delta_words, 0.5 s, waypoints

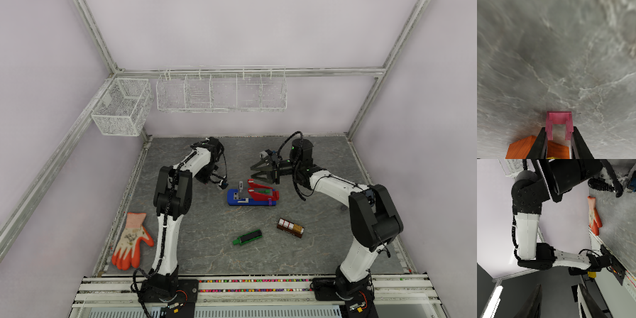R 51 645 460, -99 7 -12, 10 97 -24, 37. L -169 857 571, -22 96 14, -53 0 -85, 23. Camera 881, -1 78 63, 100 1 0

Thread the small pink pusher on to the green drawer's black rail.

R right 0 open 1 L right 1 up 9 away 1 tipaway 0 close 23
